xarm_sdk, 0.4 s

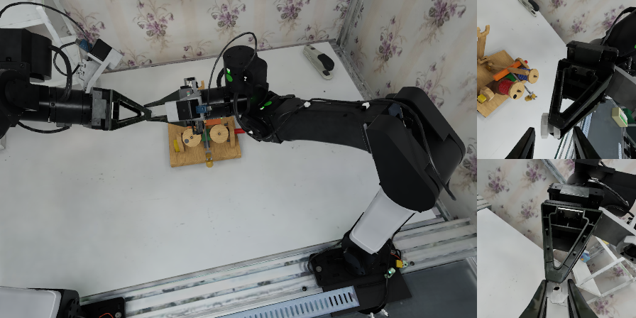R 290 66 279, 6 100 -3, 71 -2 71, 21. L 288 89 281, 11 -87 -48, -66 -43 62, 39. Camera -115 -8 712, 52 -12 -84, -21 -98 0
right.set_servo_cartesian([289.5, 66.4, 278.9, 92.7, -44.8, 174.7])
right.set_gripper_position(192)
left.set_servo_cartesian([288.2, 89.4, 280.6, 127.8, -38.0, -18.5])
left.set_gripper_position(357)

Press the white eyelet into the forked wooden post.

right.set_servo_cartesian([289.5, 66.4, 278.9, 92.7, -44.7, 174.7])
right.set_gripper_position(0)
left.set_servo_cartesian([291.2, 91.2, 278.3, 128.6, -38.3, -17.7])
left.set_gripper_position(354)
